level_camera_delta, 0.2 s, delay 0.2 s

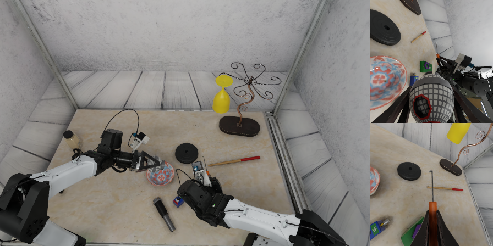R 85 756 380, 15 50 85, 92 -39 7, 13. L -121 716 416, 94 34 0, 32 -88 -36, 64. Camera 895, 0 75 66, 100 1 0

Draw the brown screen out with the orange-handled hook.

R472465538526468483487 L486509511551504487489
